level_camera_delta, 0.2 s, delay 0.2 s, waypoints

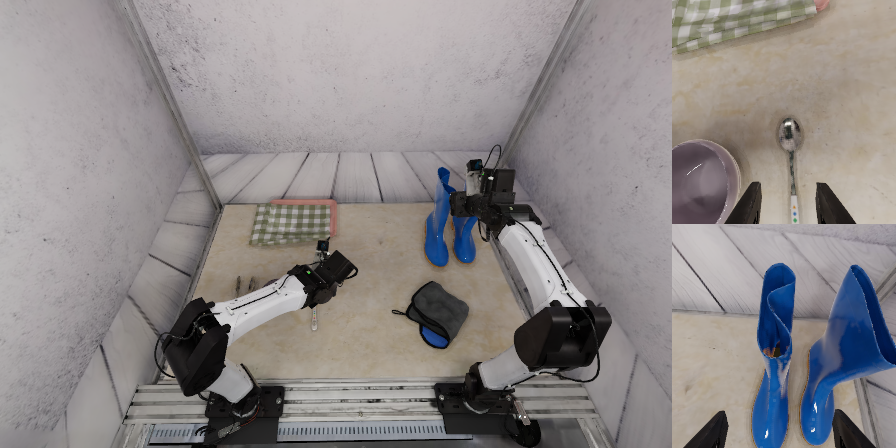R 374 573 610, 5 56 83, 99 -10 1, 68. L -60 744 447, -12 75 65, 98 17 -1, 32. Camera 886, 0 75 67, 100 0 0

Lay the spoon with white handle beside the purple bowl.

R500500500499500500501 L499498502501498501501
